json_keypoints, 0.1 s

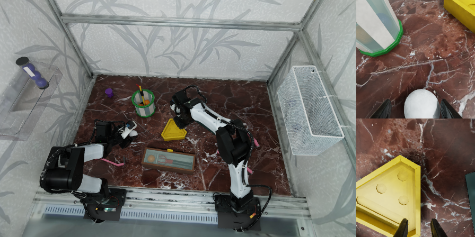R 374 -37 66, 21 16 -96, 63 -78 0, 24. L 316 226 40, 64 -46 -61, -70 -69 -21, 58. Camera -139 -43 972, 51 3 -86, 6 -100 0
{"right": {"points": [348.8, -56.6, 181.9, 359.8, -19.9, 66.1, 387.5, -54.1, 66.2]}, "left": {"points": [238.5, 281.6, 113.4, 288.7, 199.3, 32.0, 342.8, 252.7, 48.7]}}

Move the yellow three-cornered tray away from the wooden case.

{"right": {"points": [351.0, -53.6, 158.1, 361.7, -17.4, 42.1, 389.2, -51.4, 42.2]}, "left": {"points": [239.9, 281.6, 131.5, 288.6, 199.2, 49.2, 343.2, 252.8, 65.0]}}
